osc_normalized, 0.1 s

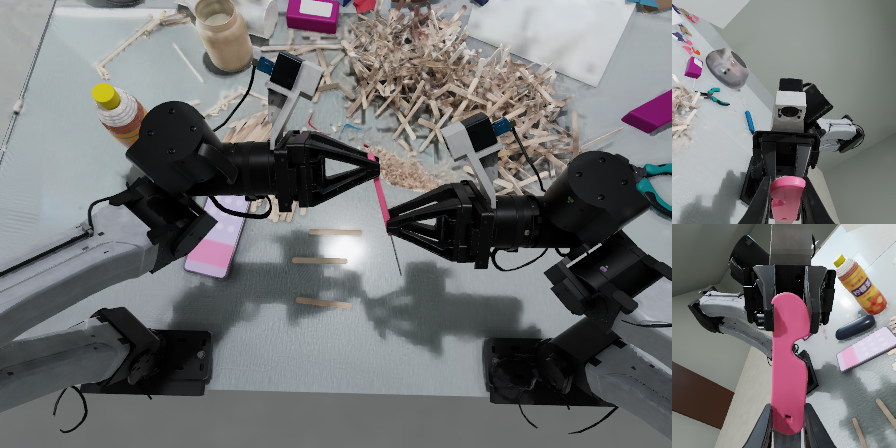R 147 -45 259, -1 100 -6, 65 -4 -76, 23. L 195 -9 297, 2 -100 6, -64 3 77, 24. Camera 4 20 717, 29 1 -96, 2 -100 0

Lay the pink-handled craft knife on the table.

[0.000, 0.000, 0.000, 0.000, 0.000, 0.000, 0.02, 0.000, 0.000, 0.000, 0.000, 0.000, 0.000, 1.00]
